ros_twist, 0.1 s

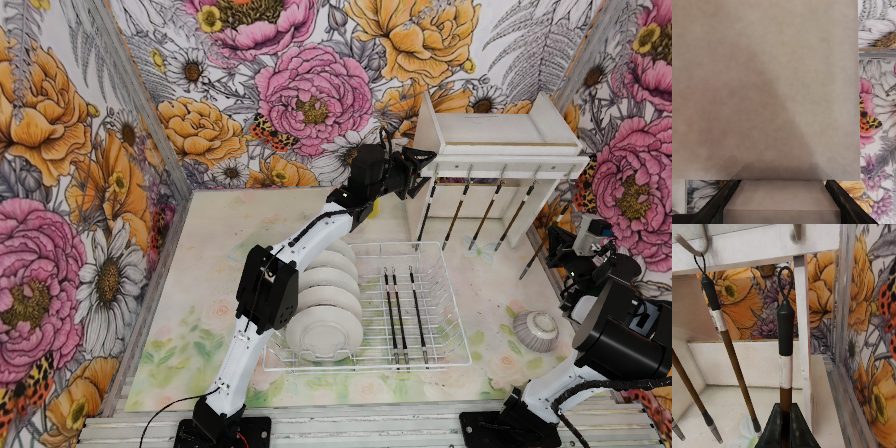R 391 -481 204, 99 12 0, 12 -99 -11, 6. L 492 -166 333, 44 -90 -1, 1 -1 100, 59. Camera -137 63 868, 65 -1 -76, -2 -100 -1

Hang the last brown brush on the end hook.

right_twist: {linear: {x: 0.022, y: -0.032, z: 0.007}, angular: {x: -0.01, y: -0.16, z: 0.00}}
right_gripper: {position: 0.000}
left_twist: {linear: {x: 0.000, y: 0.000, z: 0.000}, angular: {x: 0.00, y: 0.00, z: 0.00}}
left_gripper: {position: 0.047}
